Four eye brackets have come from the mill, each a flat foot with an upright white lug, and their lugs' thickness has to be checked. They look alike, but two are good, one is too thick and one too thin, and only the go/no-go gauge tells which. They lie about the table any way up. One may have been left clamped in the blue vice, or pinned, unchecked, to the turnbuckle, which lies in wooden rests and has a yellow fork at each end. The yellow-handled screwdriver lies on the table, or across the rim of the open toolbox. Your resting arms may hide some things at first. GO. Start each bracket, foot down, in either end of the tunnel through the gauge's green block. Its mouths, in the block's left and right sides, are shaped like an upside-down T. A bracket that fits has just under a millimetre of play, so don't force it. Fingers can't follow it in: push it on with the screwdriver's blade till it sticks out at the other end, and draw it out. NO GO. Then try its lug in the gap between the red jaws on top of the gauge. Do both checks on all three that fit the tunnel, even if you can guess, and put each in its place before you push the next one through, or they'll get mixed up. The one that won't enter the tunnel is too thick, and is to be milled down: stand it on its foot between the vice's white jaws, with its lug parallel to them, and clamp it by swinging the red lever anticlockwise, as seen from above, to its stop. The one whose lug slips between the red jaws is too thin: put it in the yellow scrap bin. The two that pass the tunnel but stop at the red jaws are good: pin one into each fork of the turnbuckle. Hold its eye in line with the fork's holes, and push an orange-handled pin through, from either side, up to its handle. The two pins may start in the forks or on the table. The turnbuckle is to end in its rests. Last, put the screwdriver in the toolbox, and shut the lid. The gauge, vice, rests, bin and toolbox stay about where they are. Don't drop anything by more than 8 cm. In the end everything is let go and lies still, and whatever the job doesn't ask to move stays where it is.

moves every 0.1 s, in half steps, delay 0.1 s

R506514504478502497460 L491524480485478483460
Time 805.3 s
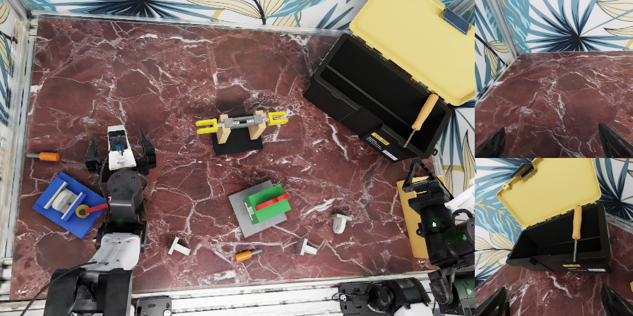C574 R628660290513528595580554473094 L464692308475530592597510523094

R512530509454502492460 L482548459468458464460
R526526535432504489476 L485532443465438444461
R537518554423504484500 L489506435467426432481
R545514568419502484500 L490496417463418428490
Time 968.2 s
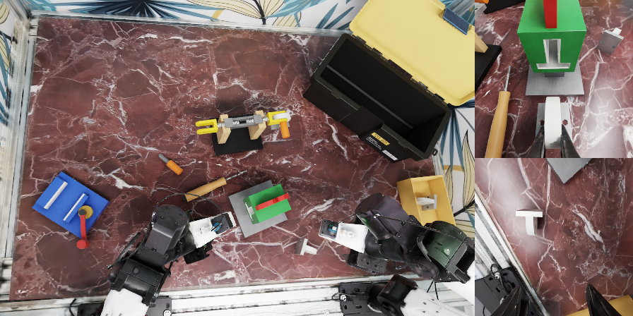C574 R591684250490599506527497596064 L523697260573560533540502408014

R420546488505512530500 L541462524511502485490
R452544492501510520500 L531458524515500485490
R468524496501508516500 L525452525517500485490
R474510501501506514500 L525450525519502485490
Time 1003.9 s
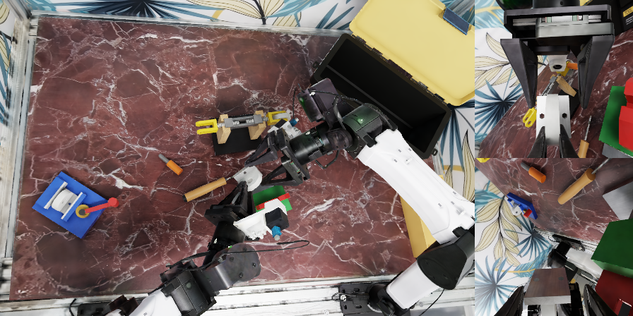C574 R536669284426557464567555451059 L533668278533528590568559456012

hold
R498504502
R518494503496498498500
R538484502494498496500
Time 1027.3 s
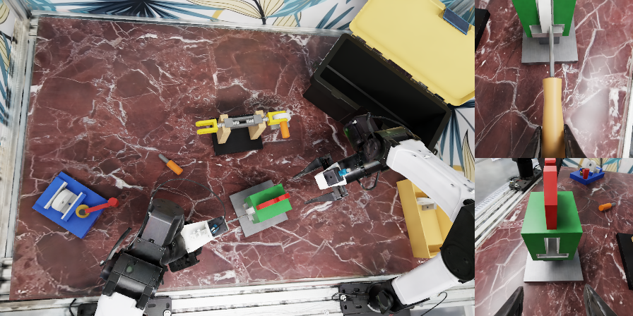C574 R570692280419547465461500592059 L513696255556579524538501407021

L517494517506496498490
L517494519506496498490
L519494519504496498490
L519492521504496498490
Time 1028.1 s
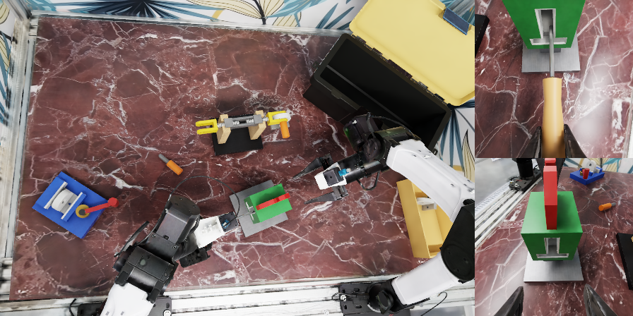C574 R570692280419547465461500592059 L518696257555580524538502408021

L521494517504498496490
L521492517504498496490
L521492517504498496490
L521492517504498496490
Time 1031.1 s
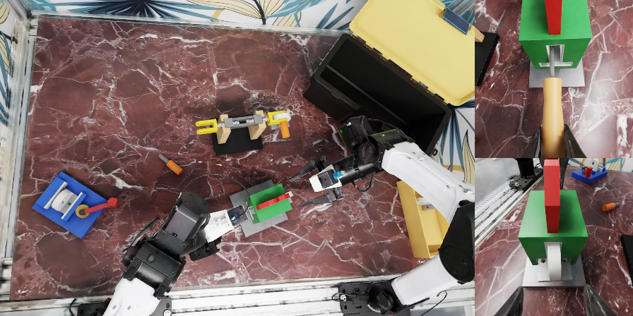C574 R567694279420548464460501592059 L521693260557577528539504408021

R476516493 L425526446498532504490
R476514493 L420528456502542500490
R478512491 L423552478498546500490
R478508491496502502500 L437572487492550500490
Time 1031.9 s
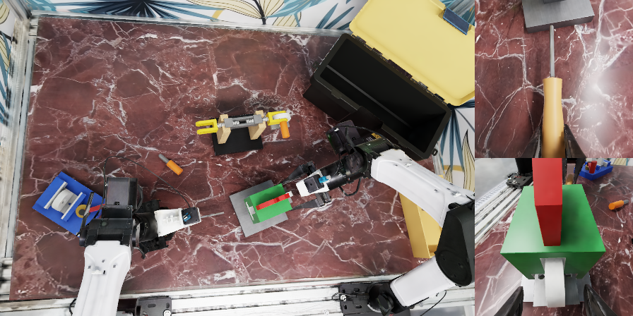C574 R562698276420548463460503592059 L499707261557581515521503402021

R496496498 L511542473494508490490
R496498498 L510544462490504490490
R496496498 L510530466490504492490
R496496498 L510516468490504492490
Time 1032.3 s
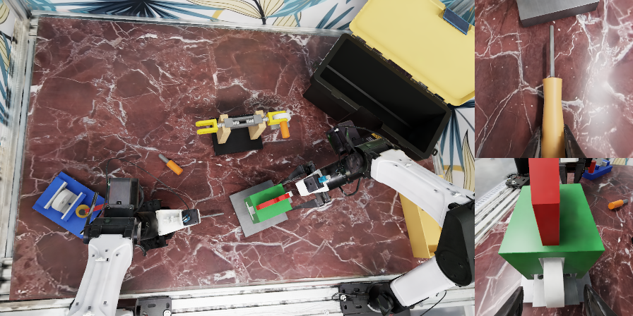C574 R562698276420548464460503592059 L499713261558580514518504402021

R498496498 L509506472490504492490
L510504468490502492490
L510504466488502491490
L510504466488502491490
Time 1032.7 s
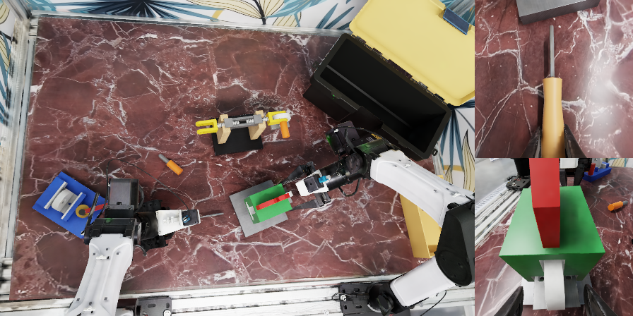C574 R562698276419547464461504592059 L499713262558580515518506402021

L507504470488502491490
L505502476490502494490
L503502484494502496490
L503502488
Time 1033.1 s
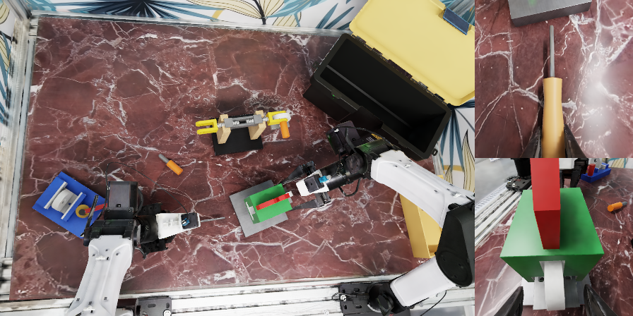C574 R562697276419547464461503592059 L500714259561578512517502401021

L500502494
hold
hold
hold
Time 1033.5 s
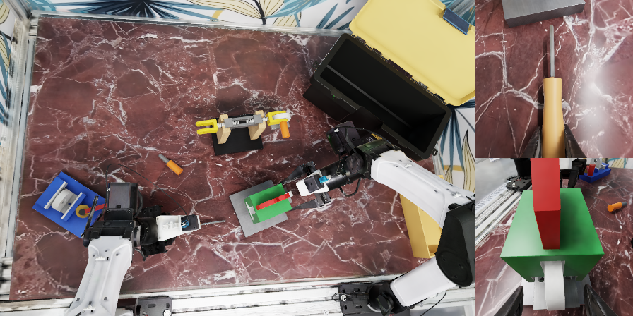C574 R562697276419547464461503592059 L501714258562578511516500401021

hold
R500500500500500500460 L500500502500498502524
R500500500500500500460 L500500502500498502524
R500500500500500500460 L500500502500500502520
R500500500500500500460
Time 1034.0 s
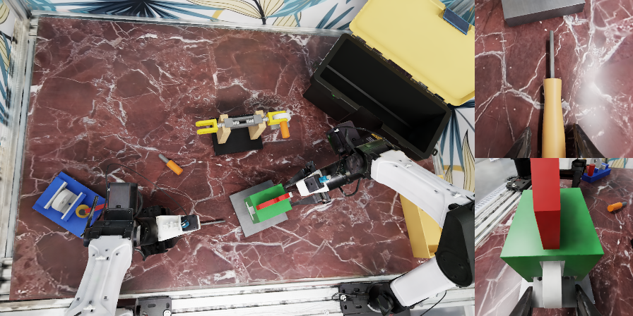C574 R562697276419547464461503592040 L501714258562578510517500401043

R500500500500500500460 L498500504
R500500500500500500460 L498500504
L498480492494498502500
L499460480488498501500
L499434482488500499500
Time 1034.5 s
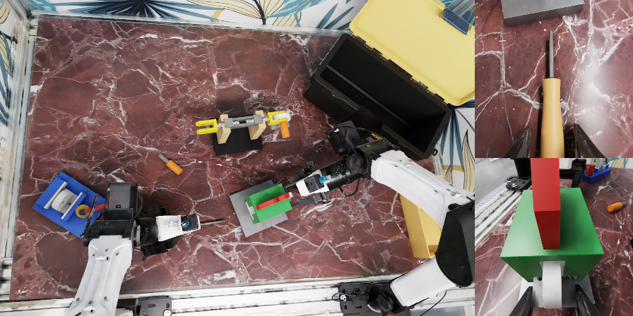C574 R562697276419547464461503592040 L501713257562578510517499401043

L501422482490500498500
R516500501 L506396508492500490523
R530500503498498500490 L512376533495502480523
R540500508 L516366575501502472512
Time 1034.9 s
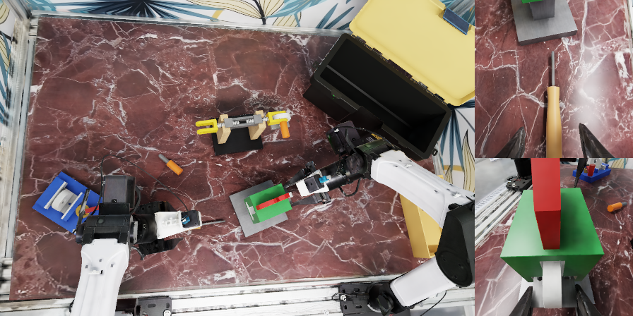C574 R562697276419547464460502592040 L501699260563577510517498402060

R548500510494498498490 L519372599504504468500
R549500514492502496490 L521388609502504468500
R549502516490506494490 L520396617502506468500
R564494511481528479490 L519408609503504470500
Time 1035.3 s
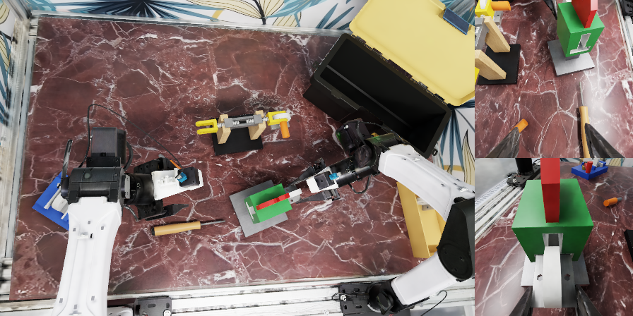C574 R568697279419548465462502592040 L502679279572568513517500401066

R578488506472548463490 L517420599503504470500
R575464480469566446490 L513442567501504474500
R562438469473578439490 L510458547501504478500
R538426468477586437490 L507476520499502484500
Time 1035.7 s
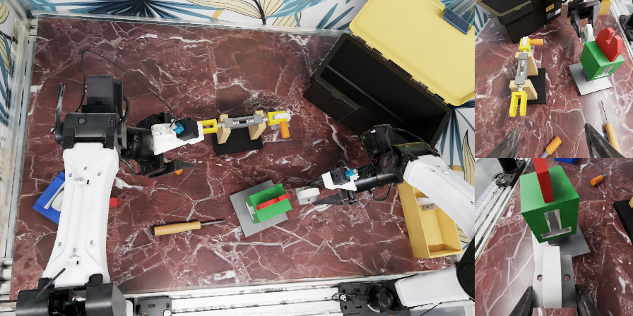C574 R578692277421557478485515598040 L504668296580559514516502401066

R519426473477594437490 L506486506499502488500
R503432478475598439490 L504490500498502492500
R499436480473604439490 L502492500
R489428487475606439490 L500494502
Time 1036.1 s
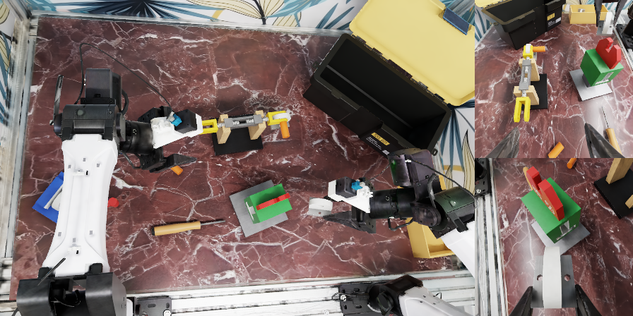C574 R578677267436577500524520595040 L505666297582556513515500401066

R482416495483608441490 L500496502
R470416503487606441490 L500496502
R464426506487606441490
R443452519489600447490
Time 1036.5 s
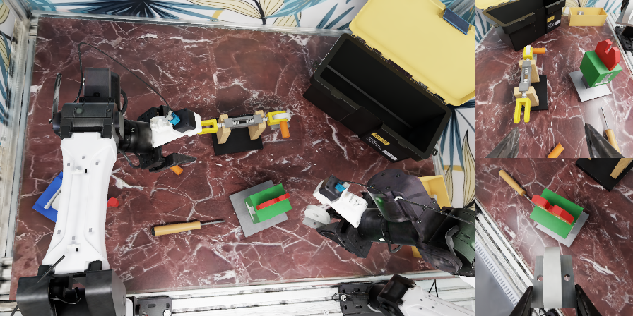C574 R568661259461592510561518577040 L505666297583554512515500401066

R429468527494592454490
R440504531500572464490
R454530534503554472490
R487546529507536480490
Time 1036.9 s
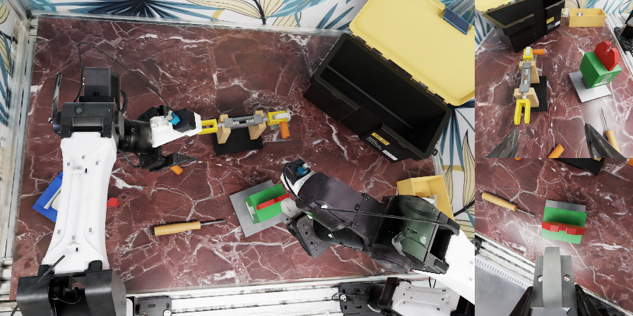C574 R553657259484598511586508551040 L505666297583554512515500401066

R497544530511522487490
R497528530514514495490
R493516530516508497490
R488500531516506501490
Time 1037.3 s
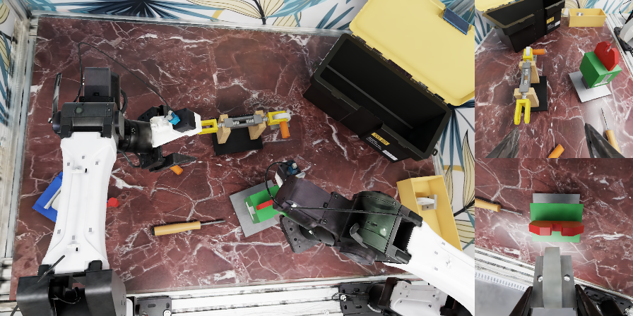C574 R553664259493599509591502542040 L505666297583554512515500401066

R489496529516504501490
R491496530516504501490
R491496530516504501490
R493498526514504501490
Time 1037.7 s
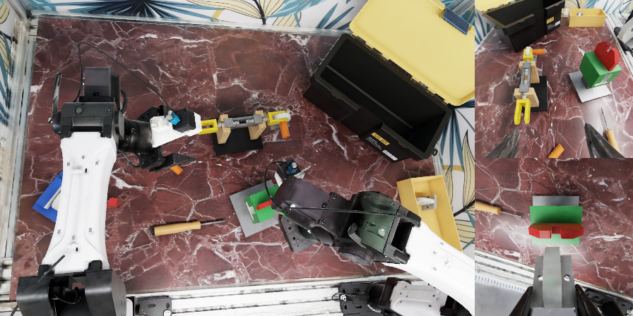C574 R553664260493599511591502541040 L505666297583554512515500401066

R493498520510502500490
R495498512506502500490
R496500508
R498500504
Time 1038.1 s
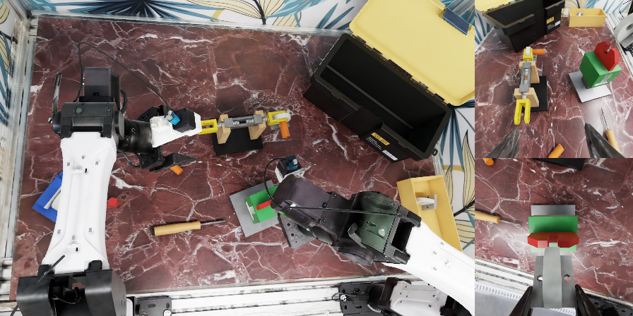C574 R552663263493598516592500540040 L505666297583554512515500401066

hold
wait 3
R500508498500502502490
R500518496500502504490
R502526494498504504490
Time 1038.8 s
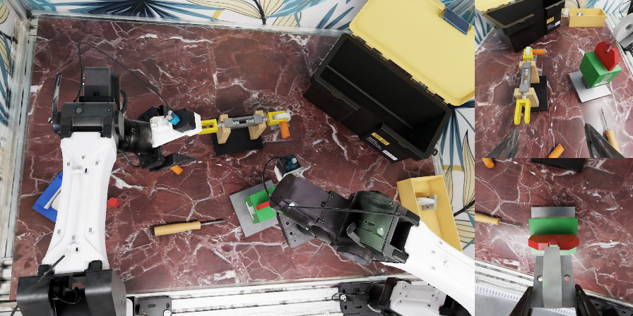C574 R552664263493598517592500539040 L505666297583554512515500401066

R506528490
R504510492500502506490
R504504492
R504502494
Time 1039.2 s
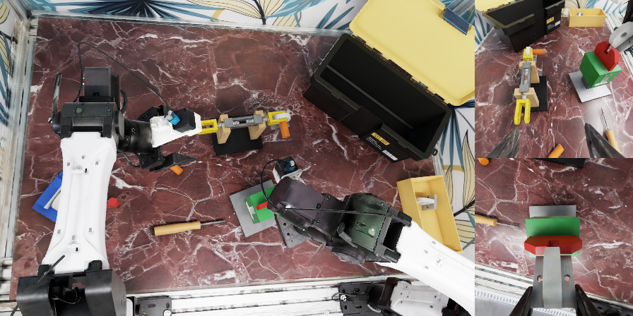C574 R552667263493598517592500538040 L505666297583554512515500401066

R504502494
R504502494
R504502494
R504502494
R504502494
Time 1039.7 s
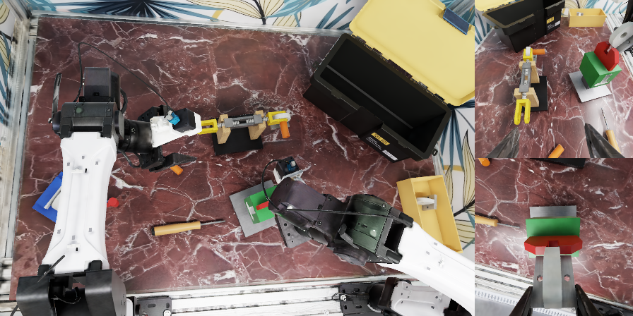C574 R552667263492598517593501538040 L505666297583554512515500401066

R502502494
R502502496
R500500496
R500500496
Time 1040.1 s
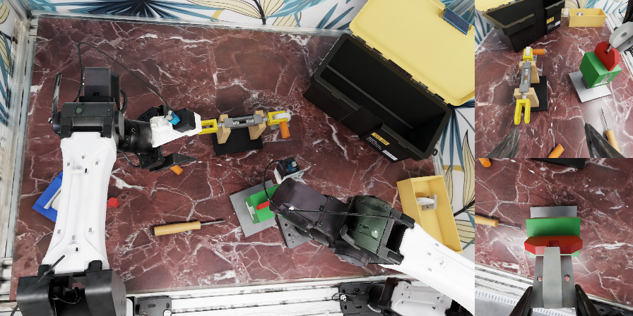C574 R552667263491598517593502538040 L505666297583554512515500401066

hold
R502504498
R502508498
R502510498
R500514500
R498518500
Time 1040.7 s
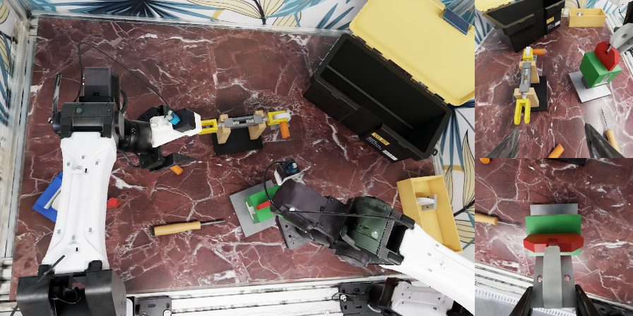C574 R553668262491598516593502538040 L505666297583554512515500401066

R498522502
R498522502
R500500500500500500490
hold
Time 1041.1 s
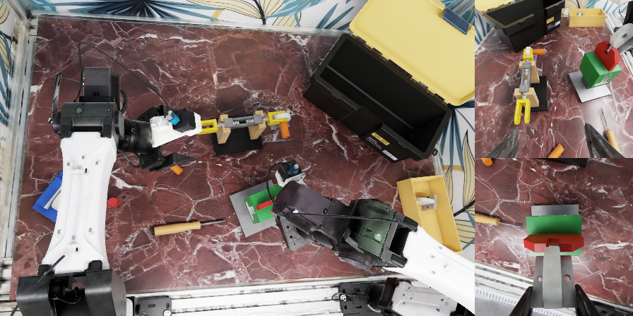C574 R553668262489598517592504538040 L505666297583554512515500401066

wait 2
R500478500500498500490
R500458500
R477424513513478519490
R455408526524460535490
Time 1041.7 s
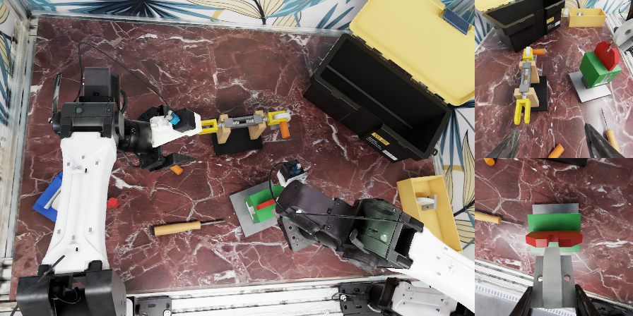C574 R553665262487598517592505539040 L505666297583554512515500401066

R440412543537436556490
R425404556548420576490
R426420573556414587490
R418438574560410589490
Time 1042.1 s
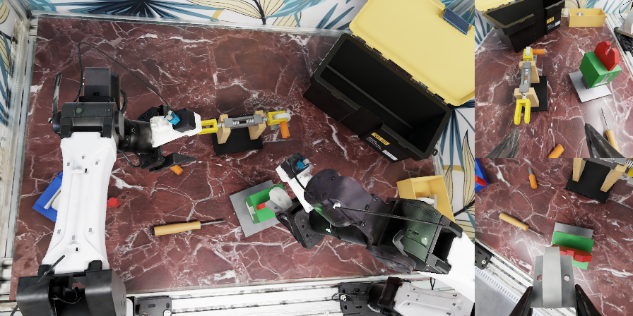C574 R548656266461590521577519561040 L505666297583554512515500401066

R414456576564410587490
R412458576566412587490
R414456576570414589490
R416454574570416589490
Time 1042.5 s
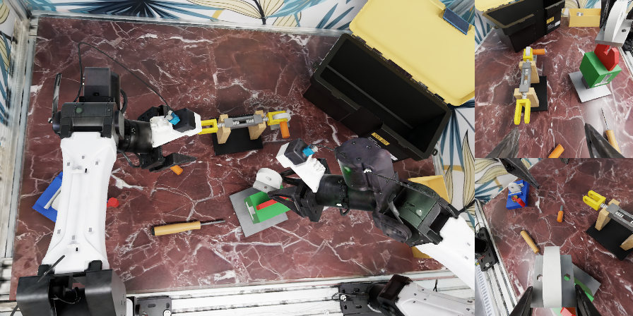C574 R543660278427566515543527586040 L505666297583554512515500401066

R418478576568420583490
R422494572564426577490
R427510563557438565490
R429520553548450552490
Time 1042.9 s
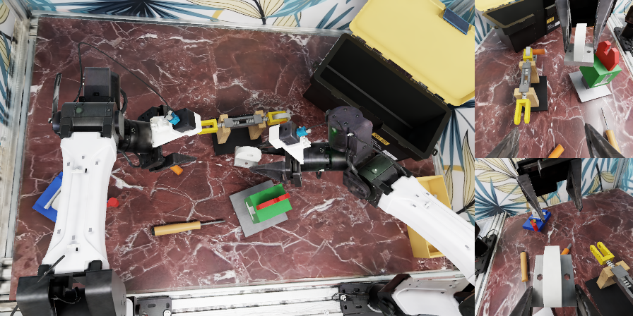C574 R533667291407537499506518598040 L505666297583554512515500401066

R436510539538466538490
R442498531531476530490
R451488522525484523490
R453492520519488517490
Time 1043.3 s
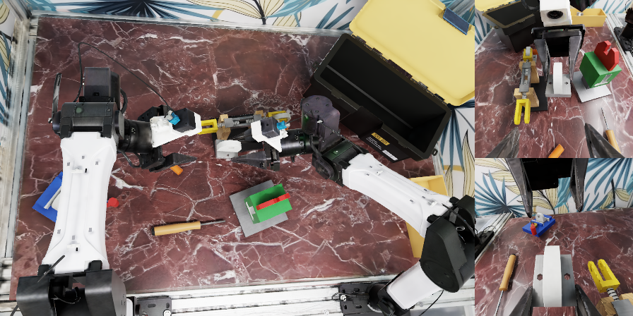C574 R525676298404525489491509599040 L505666297583554512515500401066

R463490510515490513490
R474486503512492511490
R484482501512494511490
R486480503512494511490
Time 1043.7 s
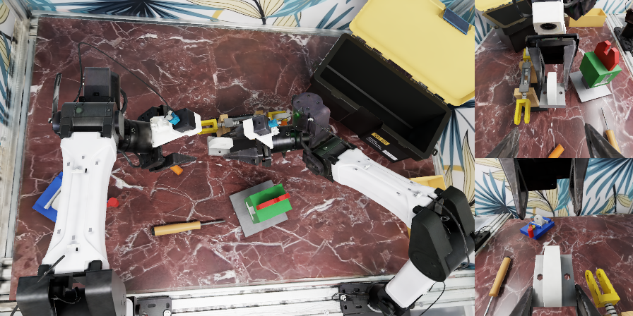C574 R521678300404524487488506599040 L505666297583554512515500401066

R488482501510494510490
R488482501510494508490
R490486502508496506490
R492490500506496504490
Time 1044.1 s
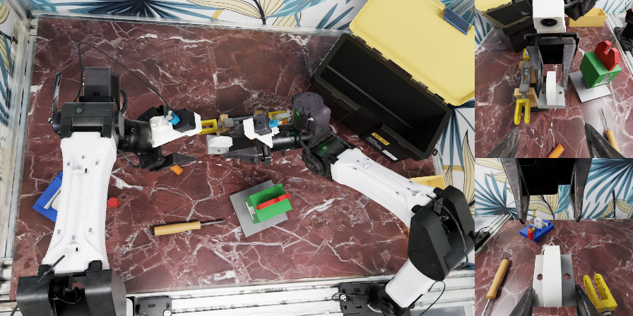C574 R521676300403521487487503599040 L505666297583554512515500401066

R496496500
hold
hold
hold
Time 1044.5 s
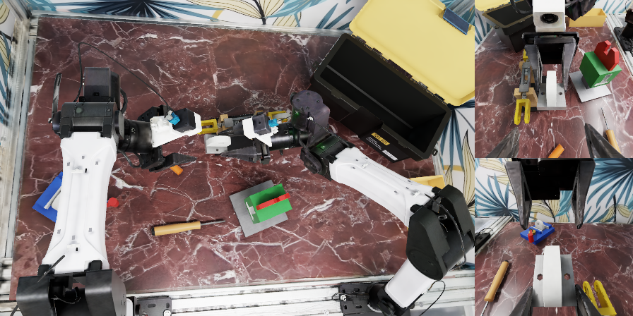C574 R520675300403520485485501599040 L505666297583554512515500401066

hold
hold
L510508508506500502500
L519514517512500505500
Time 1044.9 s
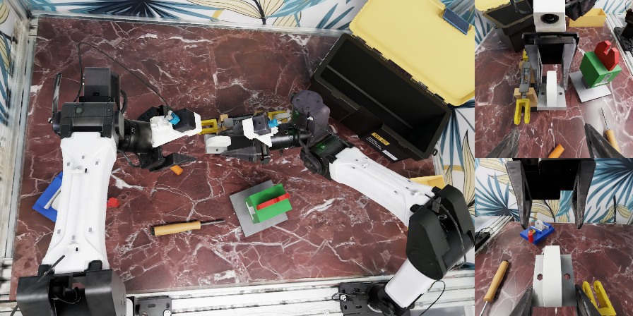C574 R520675300403520485485501599040 L505666298583554513515500401066

L527520515510500506500
L534524506506500506500
L532520502
L528516499
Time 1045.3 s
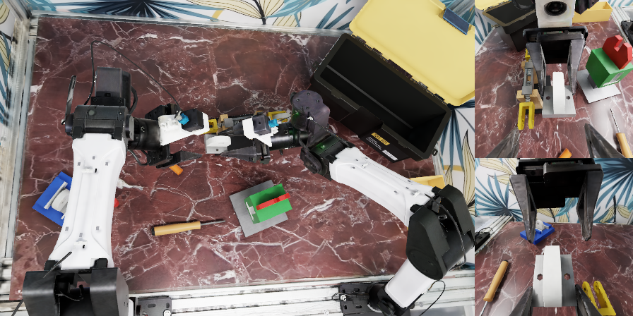C574 R520675300403520485485501599040 L508669300582556514514504401066

L526510499
L528506499
L528502497504500500500
L526502495
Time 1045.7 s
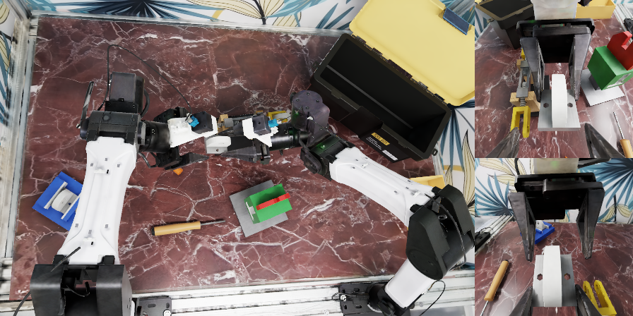C574 R520675300403520485485501599040 L512673300581557514515502401066

L518496495
L510496492
L506490494
L506490492
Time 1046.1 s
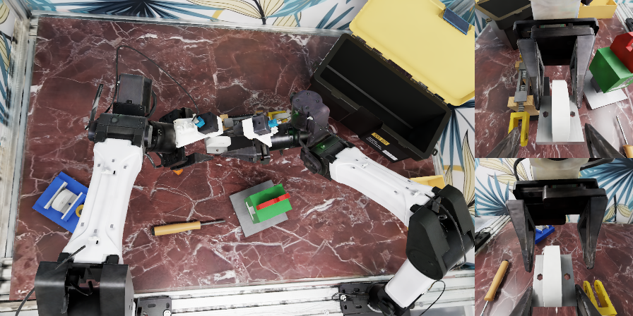C574 R520675300403520485485501599040 L514674301581557514515502401066

L506490490
L506490490
L504492492
L504494494
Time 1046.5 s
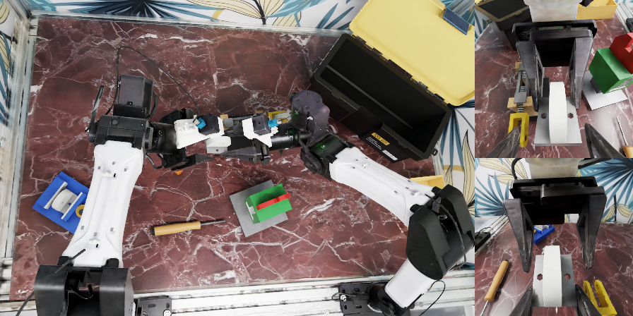C574 R520675300403520485485501599040 L514674300581556514515503401066

hold
hold
hold
hold
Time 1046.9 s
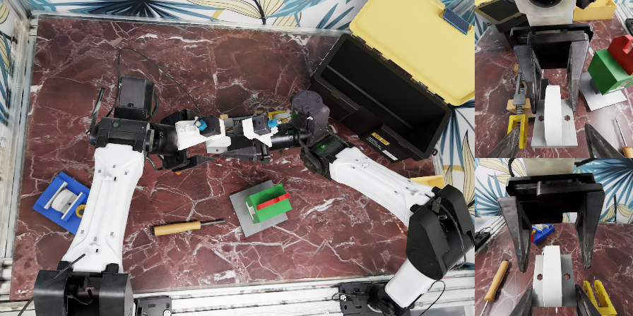C574 R520675300403520485485501599040 L515673300581556515515504401066

hold
L500500500498500500460
L500500500498500500460
L498500500498500500460
L500500502498500500462
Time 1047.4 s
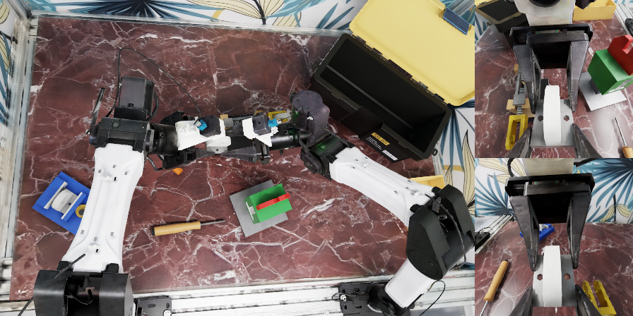C574 R520675300403520486485501599040 L515673300581556514515504401040

L500500502498500500462
L498500502498500500462
hold
hold
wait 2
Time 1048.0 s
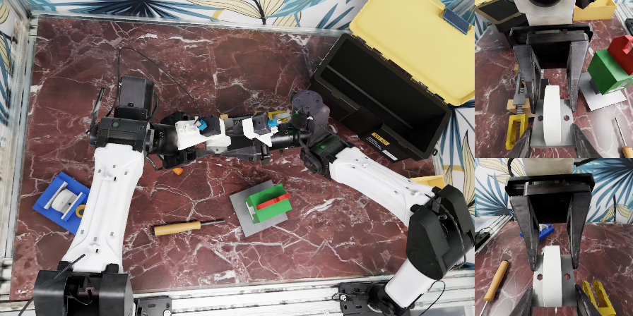C574 R520675300403520486485501599040 L515673300581556515515504401040

R500502498500500500521
R502502498500500500521
R502502498500500500519
hold
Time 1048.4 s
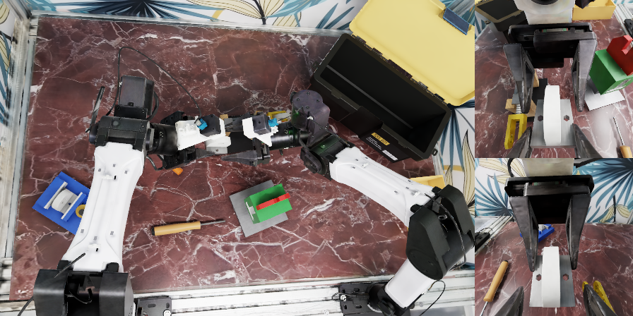C574 R520675300403520486485501599059 L515673299581557514515502401040

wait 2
R502504498
R502504498
R502504498
R502504498
L482494491500502500490
L465490478496504500490
